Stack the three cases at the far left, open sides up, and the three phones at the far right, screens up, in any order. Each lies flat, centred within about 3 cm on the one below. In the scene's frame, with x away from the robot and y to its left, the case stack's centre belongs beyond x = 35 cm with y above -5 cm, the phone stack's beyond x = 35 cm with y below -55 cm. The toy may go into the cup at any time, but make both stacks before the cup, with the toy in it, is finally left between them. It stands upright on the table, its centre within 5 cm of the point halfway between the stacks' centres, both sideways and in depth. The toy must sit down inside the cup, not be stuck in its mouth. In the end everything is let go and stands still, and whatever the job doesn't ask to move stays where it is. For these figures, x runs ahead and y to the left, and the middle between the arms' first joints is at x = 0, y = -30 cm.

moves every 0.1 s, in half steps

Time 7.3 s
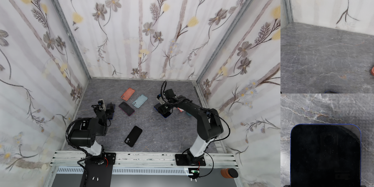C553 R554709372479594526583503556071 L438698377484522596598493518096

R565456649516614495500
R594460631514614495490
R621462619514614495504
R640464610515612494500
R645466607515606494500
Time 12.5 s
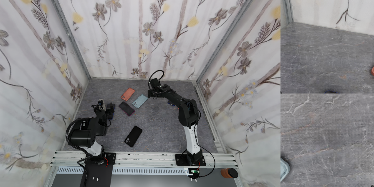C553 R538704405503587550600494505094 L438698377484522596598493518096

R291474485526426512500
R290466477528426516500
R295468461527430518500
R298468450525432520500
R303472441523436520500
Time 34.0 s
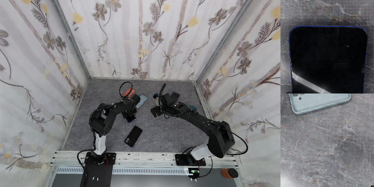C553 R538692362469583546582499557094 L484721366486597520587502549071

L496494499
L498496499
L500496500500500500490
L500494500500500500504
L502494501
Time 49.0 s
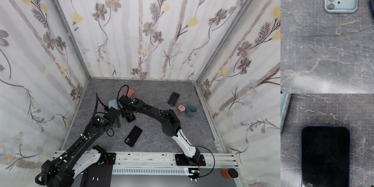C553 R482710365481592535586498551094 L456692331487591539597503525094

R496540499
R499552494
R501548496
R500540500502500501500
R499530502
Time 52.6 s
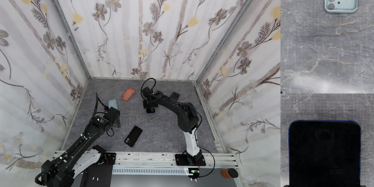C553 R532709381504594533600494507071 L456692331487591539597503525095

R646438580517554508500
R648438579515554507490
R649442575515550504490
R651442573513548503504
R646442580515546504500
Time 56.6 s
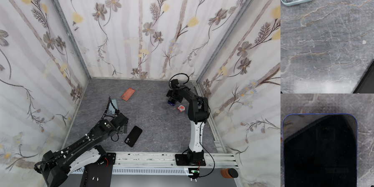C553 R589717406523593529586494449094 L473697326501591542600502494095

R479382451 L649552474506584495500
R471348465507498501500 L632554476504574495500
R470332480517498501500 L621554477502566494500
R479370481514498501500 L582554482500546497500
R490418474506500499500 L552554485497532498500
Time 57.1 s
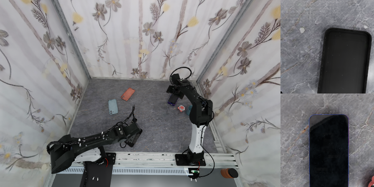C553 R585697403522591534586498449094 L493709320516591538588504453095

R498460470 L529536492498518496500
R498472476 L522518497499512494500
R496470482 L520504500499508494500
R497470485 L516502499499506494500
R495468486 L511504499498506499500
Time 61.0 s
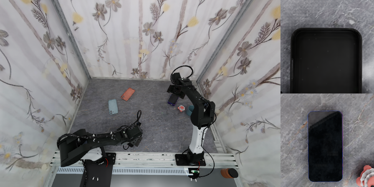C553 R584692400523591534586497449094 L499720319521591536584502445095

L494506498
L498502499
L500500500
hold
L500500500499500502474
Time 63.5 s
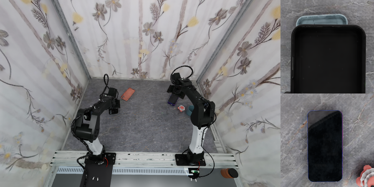C553 R585692400523591533586497449094 L452711379490592537598503519076

L478512551508486499500
L487514533508490499500
L493512525508492499500
L493506522508494499500
L493510515506494499500
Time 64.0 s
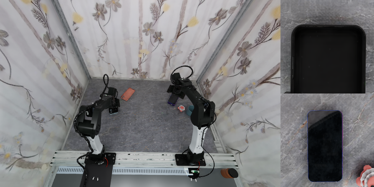C553 R585692400523591533586497449094 L450714383489592539598502522076

L492516507503494500500
L492518501500494500500
L492512501500494500500
L492504504503494500500
L491502505503494500500
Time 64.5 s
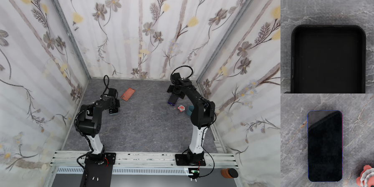C553 R585692400523591533586497449094 L450717383489592538598503522076

L492500504503494500500
L491498505503494500500
L492500504503494500500
L492500504
L496500502
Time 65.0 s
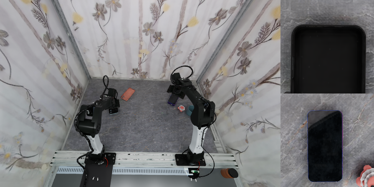C553 R585692400523591533586497449094 L450717383489591539597502524076

hold
hold
hold
hold
hold
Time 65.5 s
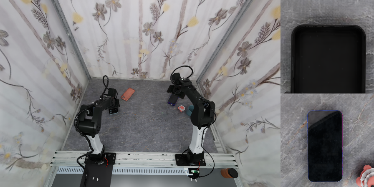C553 R585692400523591533586497449094 L449717383488591539597502524076

hold
L499500492494500501520
L498502483492500501520
L503478470489504501514
L509452459489510501500
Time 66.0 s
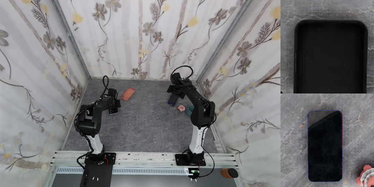C553 R585692400523591533586497449094 L449718381488593536597503524094

L538416487494530501500
L567378524507550498500
L597392580509574495500
L613430605503588492500
L612482620495592496500
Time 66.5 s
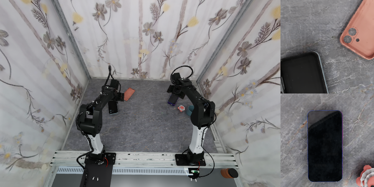C553 R585692400523591533586497449094 L459701391498590543600503499094

L606524618488592499500
L598534606491580498500
L592520604501568496500
L571516568502550494500
L553524533499538494500
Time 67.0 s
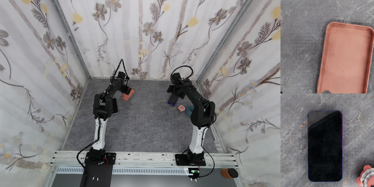C553 R585692400523591533586497449094 L475710418514591539590504457094

L533518500495526496500
L526506492495518496500
L524490496499512494500
L523482500501510493500
L522482502501508493500
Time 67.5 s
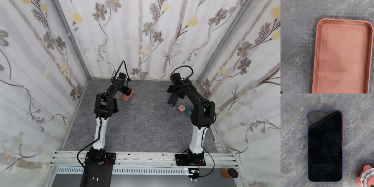C553 R585692400523591533586497449094 L476713418516592536587504452094

L522482502501508493500
L518488499501508496500
L512500494498506496500
L508504493
L502504497
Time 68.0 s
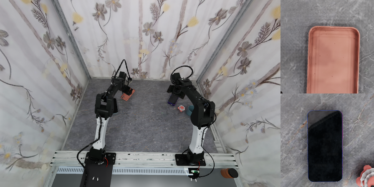C553 R585692400523591533586497449094 L479711418520591535586501448094

hold
L497504500
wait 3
L507512508503502500500
L513522513504504501500
L515534514
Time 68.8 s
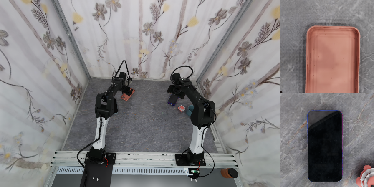C553 R585692400523591533586497449094 L479712418520591535585501448094

L516542512
L511538506
L503536502
L500532500500500500500
L499526502
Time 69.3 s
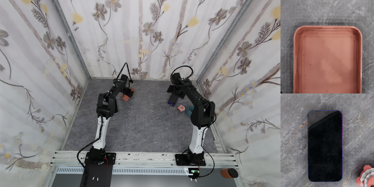C553 R585692400523591533586497449094 L481719418521591535584501446094

L499518502
L500514500
L498510499
L498510499
L498510499
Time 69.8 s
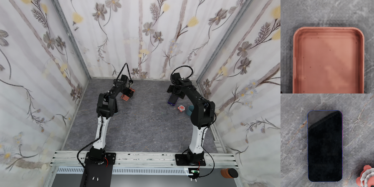C553 R585692400523591533586497449094 L481720419521591535584501446094

L500510497
L500508497
L498506499
hold
hold
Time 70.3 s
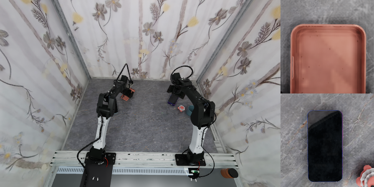C553 R585692400523591533586497449094 L481721418521591535584501446094

hold
hold
hold
L501500498499500502474
L501500498499500502474
L499502492496500502485
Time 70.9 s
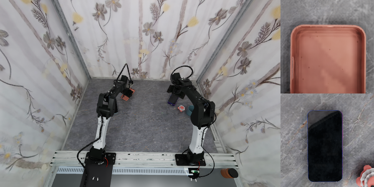C553 R585692400523591533586497449094 L481721418521591535584501446076

L495504486493500502494
L492480491493496502494
L491456495496492502494
L478416493502476501504
L465380493511460499500
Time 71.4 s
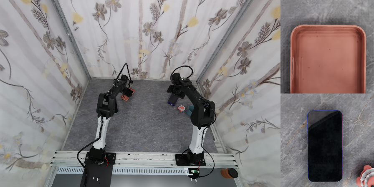C553 R585692400523591533586497449094 L481720417519592533586500450076

L431378452511438499500
L402376414513422500500
L382396394514412501500
L377418405517410501500
L389446422519418502500
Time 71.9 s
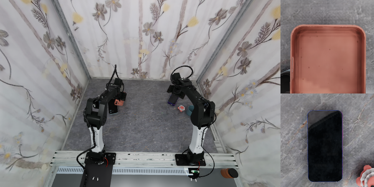C553 R585692400523591533586497449094 L464709395503594535599501489076

L403466435517428501500
L421474454516442502500
L434478467519454502500
L449482484518466503500
L462490491516474502500
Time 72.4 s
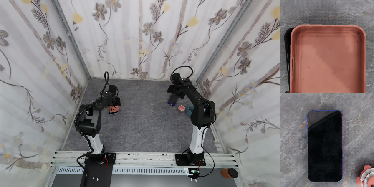C553 R585692400523591533586497449094 L452712383492593535599502517076

L474490505515480504500
L480492510515486504500
L483488512515488504500
L483490512512490504500
L484492508509492505500
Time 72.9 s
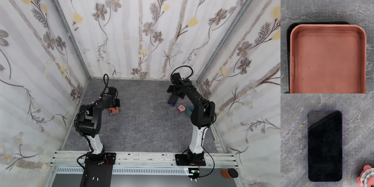C553 R585692400523591533586497449094 L451715383491593537598501521076

L484494505506492505500
L484492505506492505500
L484492505506492505500
L485492503505492504500
L483490502504492505500
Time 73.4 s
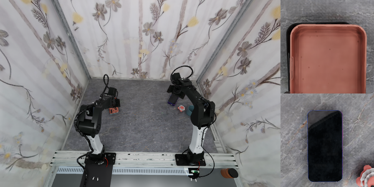C553 R585692400523591533586497449094 L451716383491592538598501521076

L483490502504492505500
L483490502504492505500
L483490502504492505500
L486490502505494504500
L493492502
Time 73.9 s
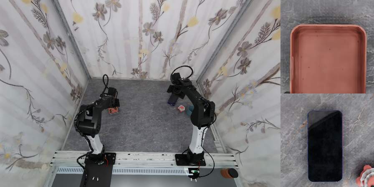C553 R585692400523591533586497449094 L449716383488592538597502524076

L499492502
L499492502
L499492502
L499492502
L500492503
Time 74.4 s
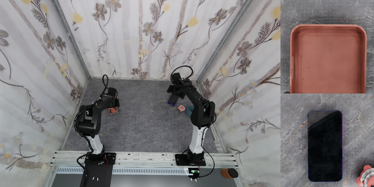C553 R585692400523591533586497449094 L449715383488591539597503525076

L500494503
L503496502
L503496502
L504496501
L504498501
L504498501
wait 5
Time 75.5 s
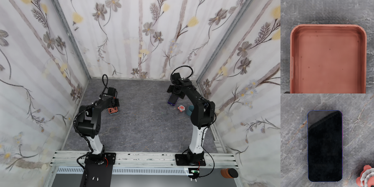C553 R585692400523591533586497449094 L449714383487591539597503525076

R511504483503524500471 L502500494496500499520
R523508464506548499471 L499500484492500501520
R530512445505572496485 L503478470489504501514
R531500433511584493500 L509454456487506500500
R530488432513592490500 L491410460494510501500
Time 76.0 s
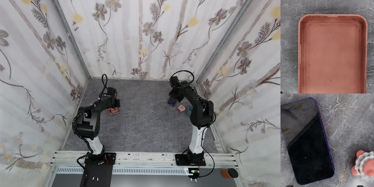C553 R587699393533592523567495426066 L449711379488592536597503524094

R532488426513596487500 L469382468500512500500
R534486433513596487500 L418390485500508500500
R535494436511594486500 L372412495497502500500
R536504447507580485500 L358450501496498502500
R533512457504568485500 L371474504494500501500
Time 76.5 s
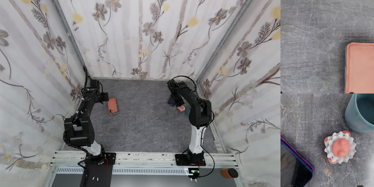C553 R591700383544589509523498403066 L430689379486589543596502527094

R533516467500550487500 L420512499491506498500
R534514476500538487500 L453540499488508499500
R528504484499524489500 L485550496487508497500
R525496487499516489500 L498544499488506496500
R525492487496510489500 L504536501491506495500
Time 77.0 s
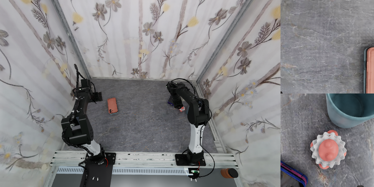C553 R592704380547589500502499400066 L418689379486590542596503527094

R523490487496506489500 L502532501492504497500
R521490489495504491500 L502532501492502497500
R521490489495504491500 L500532500491502498500
R519492492495502491500 L500528500492500497500
R512494494498502493500 L500518500
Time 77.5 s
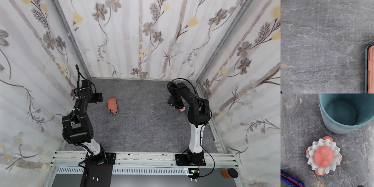C553 R595703379550587497500497400066 L418692379488591539597502525094

R506494499 L498508499
L500500500
hold
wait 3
R507518508502498501500
R516532515503498502500
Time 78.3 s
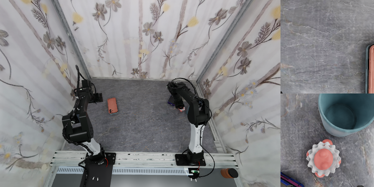C553 R596703379551586498499498400066 L418693379488591539597502526094

R523546516
R528554506
R524552501
R517546501
R513536500497496500500
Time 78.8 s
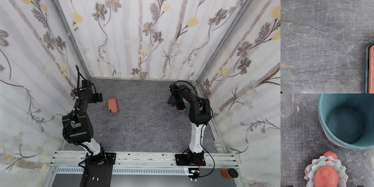C553 R601710380550586497498498400066 L418693379488591539597502526094

R511530499
R507524498
R504520495
R502516497
R501514496
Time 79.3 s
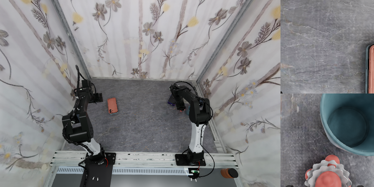C553 R601712380550587498498498400066 L418693379488591539597502526094

R502514494
R502512494
R501508498
hold
hold
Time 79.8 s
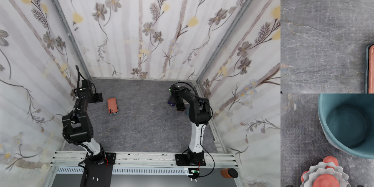C553 R602714380550586497500497400066 L418693379488591539597502526094

hold
hold
hold
R501498498500500500467
R501498498500500500467
R501498493497500500481
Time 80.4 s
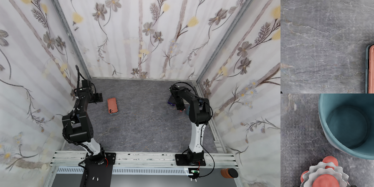C553 R602714380550586497500497400053 L418693379488591539597502526094

R500496487493500499481
R495478484489494504481
R489460484485488509490
R487418485486474525490
R483378487488464541490
R497344490494452556490
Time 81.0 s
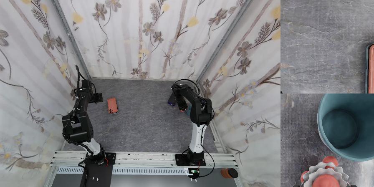C553 R602707377543590493511487402053 L418693379488592538597502526095

R511318496503446565490
R544348489504446564490
R570392475502450560490
R570458465498458549490
R558494471498464542490
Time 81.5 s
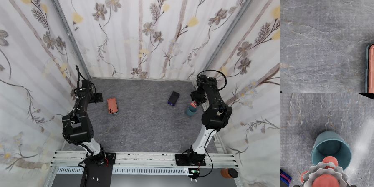C553 R621687374513599497533493406053 L418693379488592538597502526095

R518512483500470533490
R489526489499476527490
R474520498501482518490
R474506508505488514490
R479494517510492510490
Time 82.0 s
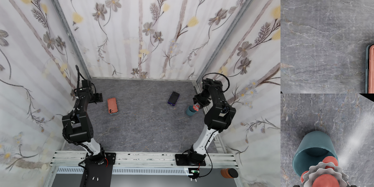C553 R623692370504600493542492410053 L418693379488592538597502526095

R481492515510496510490
R481492515508496509490
R482492514508498509490
R486492512508498506490
R491492508506498505490
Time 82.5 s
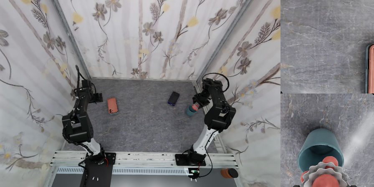C553 R622692371500600495544495410053 L418693379488592538597502526095

R495492506
R498492503
R499492502
R502492501
R502492501
R502492501
R502492501
R502492501
R502492501
R500492500
R500494500
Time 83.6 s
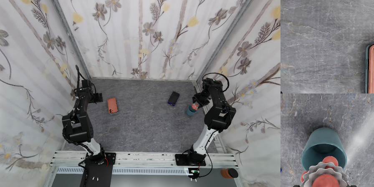C553 R621691372499600496544497410052 L418693379488591539597502526095

R500496500
R500496500
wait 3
R499506507501502498490
R498514516504502498490
R499526517
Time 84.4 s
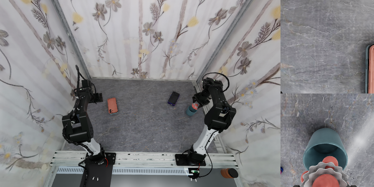C553 R621691373500600498544499410052 L418693379488591539597502526095

R499538514
R498552506
R498560499
R498560496496502499490
R498558496
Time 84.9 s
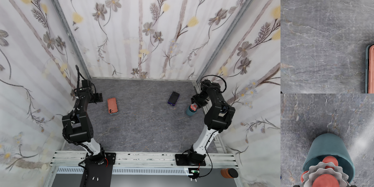C553 R621698374500600499545499411052 L418693379488591539597502526095

R496548495496502499490
R496540495
R498526499
R498524496
R499522494
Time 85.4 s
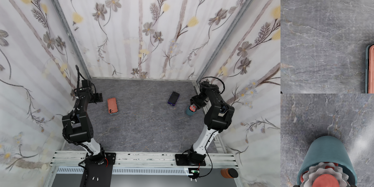C553 R621701374500600499545499411052 L418693379488591539597502526095

R498522493
R499522492494502501490
R499522492494502501490
R498518493
R499514494
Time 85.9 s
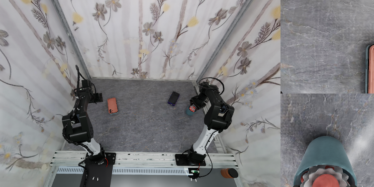C553 R621702373500600498544499410052 L418693379488591539597502526095

R500510497
R501508498
R501506498
R501506498
R500506500
R500506500
R500506500
R498504499
R500504500
hold
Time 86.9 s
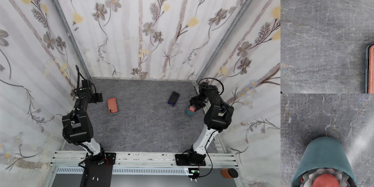C553 R621703373500600497544498410052 L418693379488591539597502526095

hold
hold
hold
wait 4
R501496498500500497514
R504496495498502496507
